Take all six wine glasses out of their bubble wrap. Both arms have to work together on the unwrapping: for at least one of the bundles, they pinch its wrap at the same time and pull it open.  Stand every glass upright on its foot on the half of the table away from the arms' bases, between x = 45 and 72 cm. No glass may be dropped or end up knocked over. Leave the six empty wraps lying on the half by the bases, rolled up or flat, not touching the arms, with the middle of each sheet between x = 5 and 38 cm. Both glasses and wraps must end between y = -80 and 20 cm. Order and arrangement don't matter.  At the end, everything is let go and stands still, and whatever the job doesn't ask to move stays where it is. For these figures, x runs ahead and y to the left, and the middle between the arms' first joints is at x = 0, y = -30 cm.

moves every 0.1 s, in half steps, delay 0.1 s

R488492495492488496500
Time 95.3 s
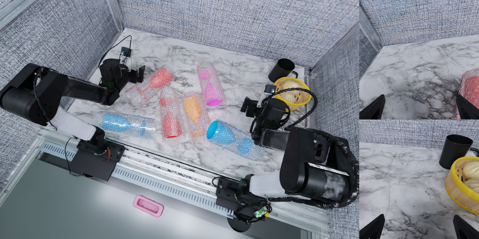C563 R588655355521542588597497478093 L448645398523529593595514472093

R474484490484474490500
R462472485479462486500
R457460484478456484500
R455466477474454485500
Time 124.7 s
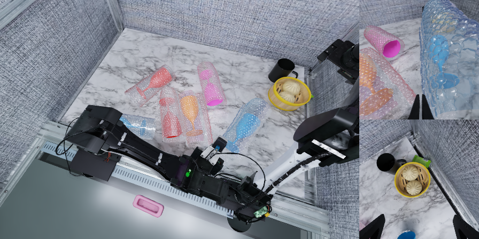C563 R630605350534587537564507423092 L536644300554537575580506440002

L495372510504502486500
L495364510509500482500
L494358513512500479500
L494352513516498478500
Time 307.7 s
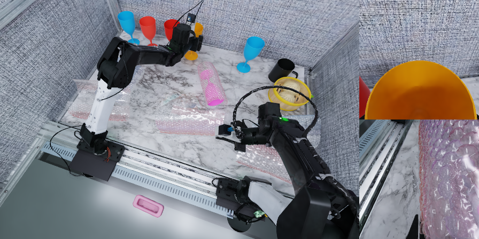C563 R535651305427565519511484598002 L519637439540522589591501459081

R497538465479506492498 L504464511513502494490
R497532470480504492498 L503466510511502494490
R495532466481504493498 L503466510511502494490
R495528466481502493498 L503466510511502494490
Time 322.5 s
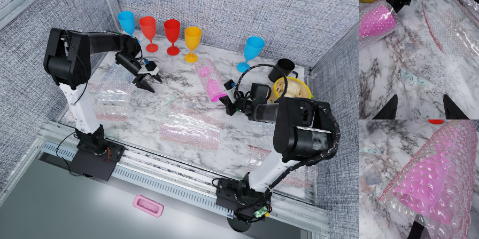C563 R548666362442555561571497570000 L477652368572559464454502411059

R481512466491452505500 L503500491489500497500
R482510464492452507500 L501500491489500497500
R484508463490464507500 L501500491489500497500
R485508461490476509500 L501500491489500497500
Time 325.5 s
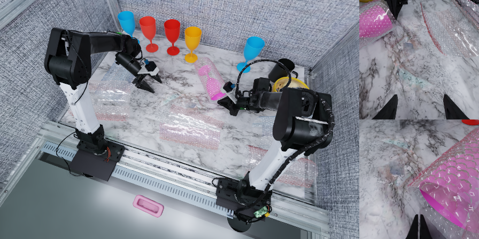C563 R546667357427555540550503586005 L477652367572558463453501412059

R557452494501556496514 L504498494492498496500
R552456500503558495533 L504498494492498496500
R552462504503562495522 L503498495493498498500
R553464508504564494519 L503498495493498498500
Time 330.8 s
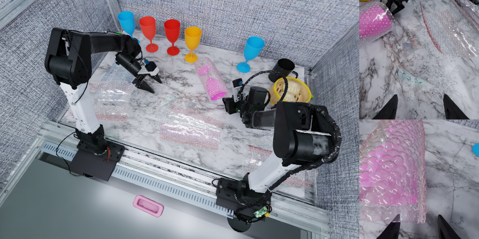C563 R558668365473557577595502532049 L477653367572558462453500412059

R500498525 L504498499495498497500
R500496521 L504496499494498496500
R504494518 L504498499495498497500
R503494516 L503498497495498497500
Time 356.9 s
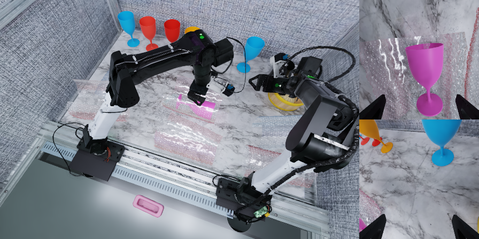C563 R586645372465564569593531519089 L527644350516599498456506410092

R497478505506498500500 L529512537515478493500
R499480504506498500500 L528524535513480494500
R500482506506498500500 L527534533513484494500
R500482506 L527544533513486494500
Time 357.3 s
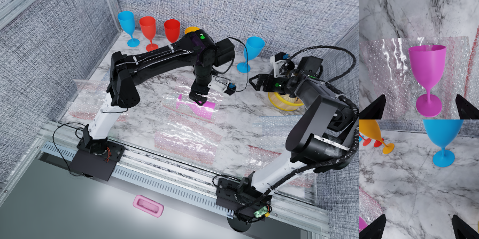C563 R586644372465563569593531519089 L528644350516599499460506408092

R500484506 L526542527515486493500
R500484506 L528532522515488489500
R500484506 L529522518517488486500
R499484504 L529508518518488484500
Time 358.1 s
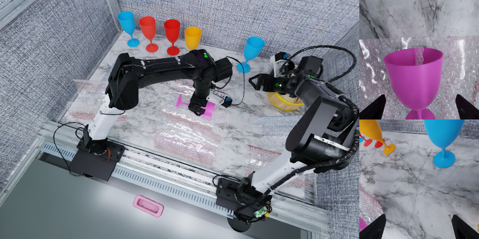C563 R586644372464563569593531520089 L526657345511599498460502408092

R501488504 L526478521517488482500
R501488504 L523478520517488482500
R501488504 L523478520517488482500
R501488504 L525474526517488482500
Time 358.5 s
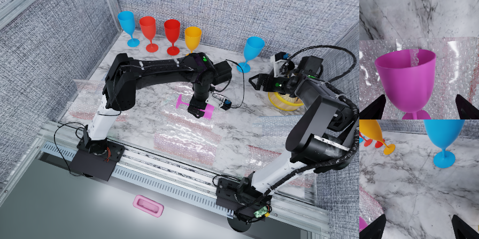C563 R586644372464563569593531520089 L525658342511599498460503408092

R501488504 L529472531517486482500
R501488504 L530474534515486482500
R501490504 L527476538516486484500
R501492504 L526474536516488484500
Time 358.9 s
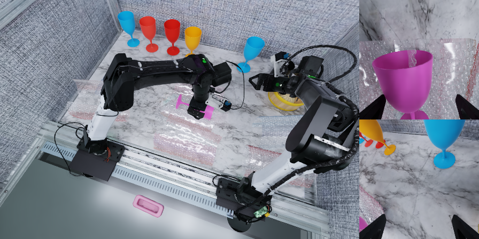C563 R586643372464562570593531520089 L526658342512599498461503408092

R501494504 L526474536516488484500
R501494504 L526474536516488484500
R501494504 L526476536516488484500
R501496502 L526474536516488484500
L526474536516488484500
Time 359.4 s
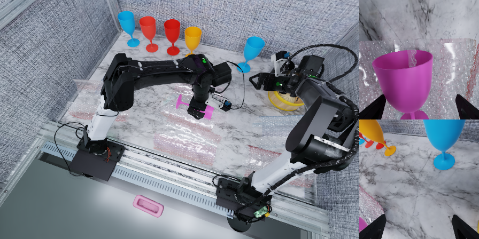C563 R586642373464561570593531521089 L526658342512599498461503408092

L526474536516488484500
L526474536516488484500
L526474536516488484500
L525476532514490485500
L521480525511492488500
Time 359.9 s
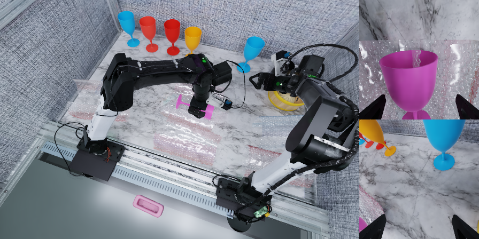C563 R586642373464561570593531521089 L527657343514599502463507407092

L516488516508496491500
L510494511504498494500
L509494508
L508494506
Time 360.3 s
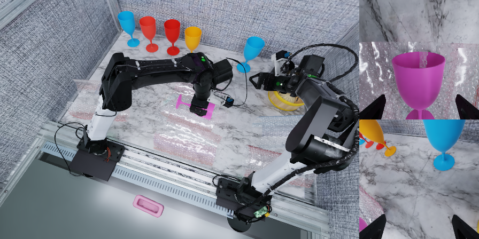C563 R586642373464561570593531521089 L528656345517598505465511407092

L506496506
L506494506
L506496506
L506494506
L506496506
L506496506
L506496506
R515476495500504500500 L508502506497498499500
R529450491498508501500 L508508506494498500500
R537436490498510501500 L509512503492498501500
R540422487498510501500 L507526502490498501500
R538428481494510502500 L504544501487498506500
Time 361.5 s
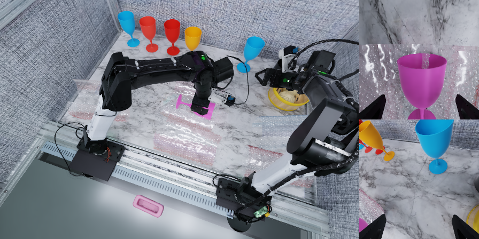C563 R591634373468560573594529518089 L530654345519598506465512407092

R533446477491510505500 L504552499487498506500
R533448477491510505500 L506564500488498508500
R534446474491510505500 L508568499489500506500
R531448478491510505500 L511568501491500505500
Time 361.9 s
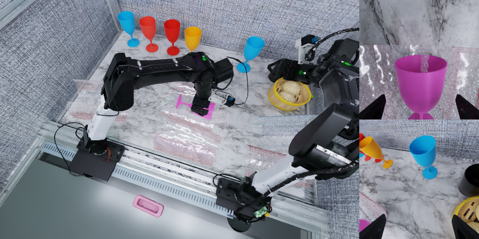C563 R598622372472559575595528513089 L530656345518598503465509407092

R519470481493506504500 L509570501493500504500
R504498486491504505500 L506574500493500504500
R493516490489500506500 L504570499493500504500
R493516492491500505500 L504562499493500504500
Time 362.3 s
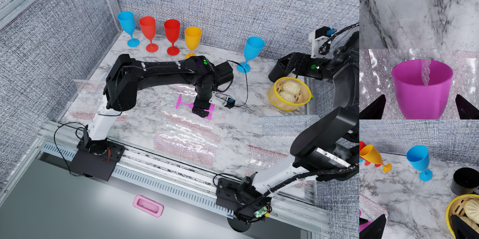C563 R602615370475559577595528509089 L531661345519598503465509407092

R496512495493500504500 L504550499493500504487
R497510497495500504500 L501546497493500504487
R497510497495500504500 L499544496492500507493
R497510497 L497544497492498507500
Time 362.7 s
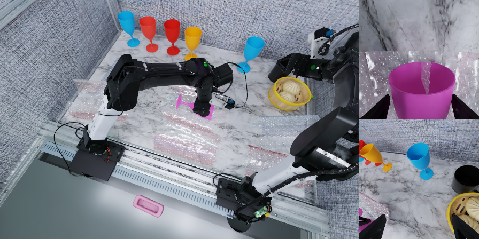C563 R602616369475560576595529509089 L532662346520598503465510407080

R497510497 L497544497492498507500
R497510497 L497544497492500507500
R497510497 L497542497492500507487
R497510497 L497542497492500507487
R497508499 L497542497494500506492
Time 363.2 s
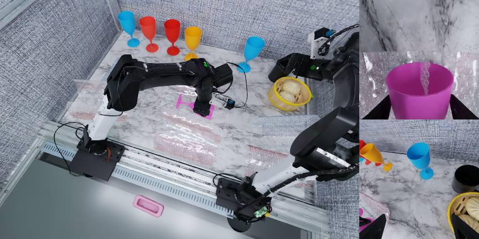C563 R602616369474560576595530509089 L532662346520598503466510407075

R498508501 L497542497494500506492
R500506500 L497542499494500506492
R501504502 L497542497494500506490
R501504502 L497542497494500506490
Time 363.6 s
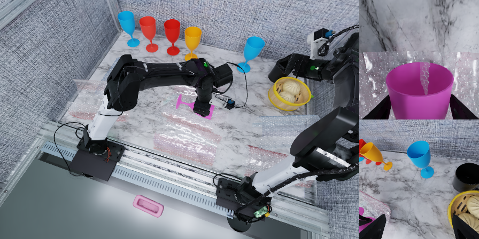C563 R601617369474561575595531508089 L532662346520598503466510407075

R501504502 L497520497494500506490
R501504504 L497498497494500506490
R501504504 L497476497494500506490
R501504504 L499458498494500506490
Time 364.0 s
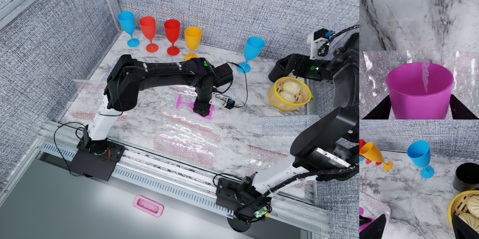C563 R601617369474561575595531508089 L532661345519598503466509407075

R501504504 L504450513497496497490
R501504504 L504450526499492492490
R501504504 L501452537502488487490
R501504504 L502458533502490487490
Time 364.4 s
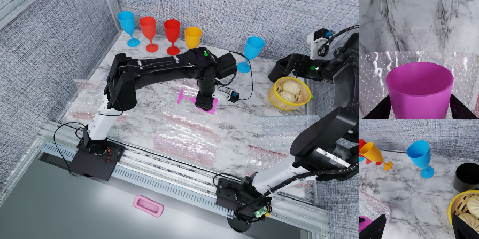C563 R601617369474561575595531508089 L533652348522597504467512406075

R501506502 L510436539506488479490
R503506501 L518416543510488472490
R503506501 L525402551514486464490
R501506502 L523418545511488469490
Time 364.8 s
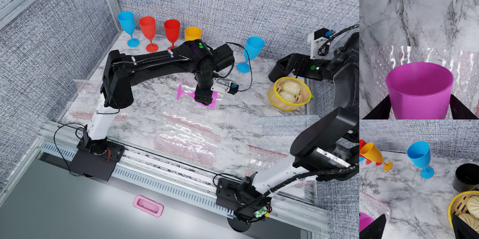C563 R601616369474561575595530508089 L533646352528596508474515405075

R501508502 L524420549513486469490
R501508502 L525422553513482469490
R503508501 L527420557512480467490
R501508502 L528408569515478462490
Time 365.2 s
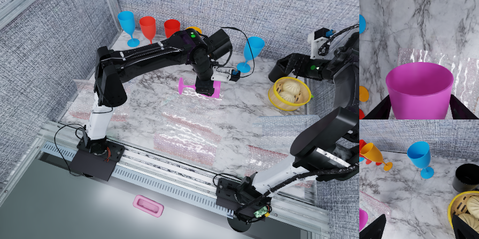C563 R601616369474561575595530508089 L534636358538591514482522404075

R503508501 L530398574516476459490
R501508502 L529404571517478461490
R503508501 L530406574516476459490
R501508502 L531408578518476457490
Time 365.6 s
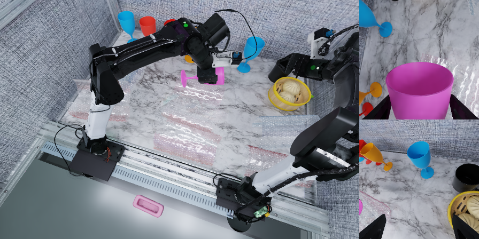C563 R601616369474561575595530508089 L537626366549584523496528404075

R503508501 L530416572516478459490
R501508502 L532412580518476457490
R501508502 L534408586518476452490
R501508502 L531414576518480457490
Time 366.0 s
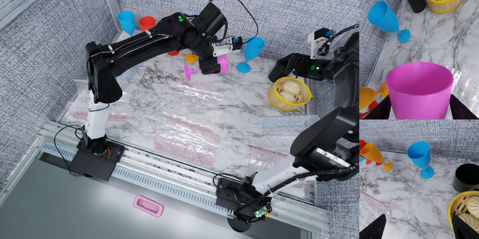C563 R601616369474561575595530508089 L539620375557576532510531406075

R503508501 L534416586520478452490
R503508501 L534420594523476448490
R501508502 L531434576519480456490
R501506502 L529446583519480454490
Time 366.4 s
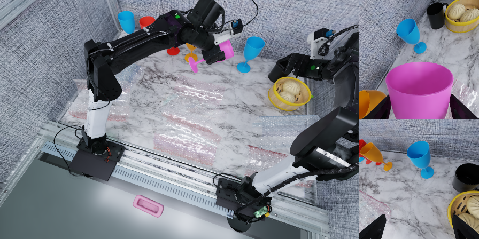C563 R601616369474561575595530508089 L542613386565564542526534409075

R501506502 L533452588520478450490
R503506501 L535468596522474445490
R503506501 L533478603523472440490
R501506502 L532496601522472438490
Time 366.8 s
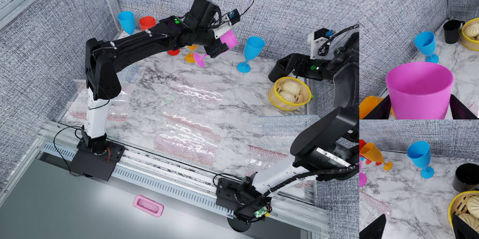C563 R601616369474561575595530508089 L545611396570549552541533415075

R501506502 L534508598522472436490
R501506502 L532526593522472436490
R502506499 L526536588520472437490
R503506501 L518536582521472434490
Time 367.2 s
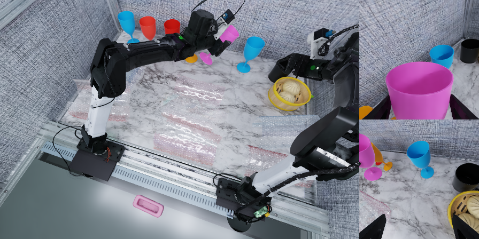C563 R601616369474561575595531508089 L548617407572529564558526423075

R501504502 L511526579521472434490
R500504500 L503504560520478445490
R500504500 L496500552520480450490
L491496545519482454490
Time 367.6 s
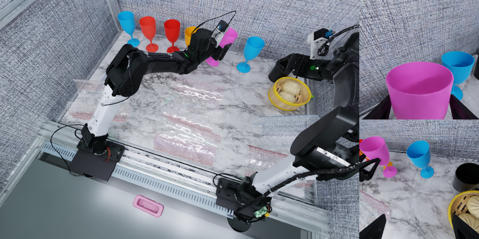C563 R601617369474561575595531508089 L551626416568511573571515431075

L490502541518482457490
L489508537516484463490
L489504531514488470490
L490494526514490472490
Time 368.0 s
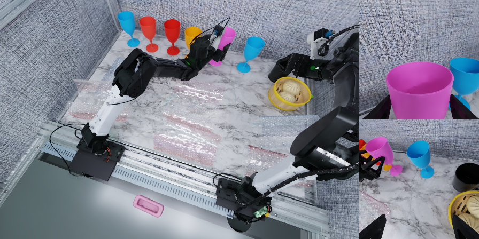C563 R601617369474561575595531508089 L551630420564499577577508437075

L488488523513492475490
L490492522512492477490
L490504520511492482490
L492512520510494484490
